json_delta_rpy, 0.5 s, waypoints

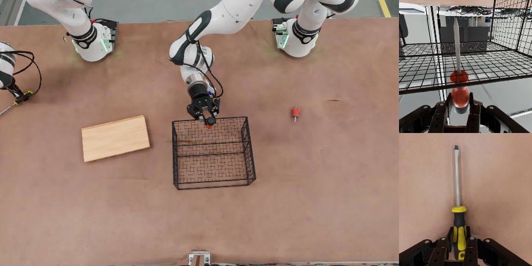R 266 -834 17, 5 -5 -100, -75 -66 0, 24. L 496 58 215, 92 27 28, -28 96 -1, 31. Camera 858 30 1040, -36 -1 -93, 1 100 -2

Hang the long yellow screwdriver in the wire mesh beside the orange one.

{"right": {"position": {"x": -0.1, "y": 0.1, "z": 36.1}, "rotation": {"roll": 0.0, "pitch": 0.1, "yaw": -0.1}, "grip": 0.00}, "left": {"position": {"x": 0.7, "y": 0.6, "z": -4.5}, "rotation": {"roll": 0.0, "pitch": 0.8, "yaw": 0.0}, "grip": 0.58}}
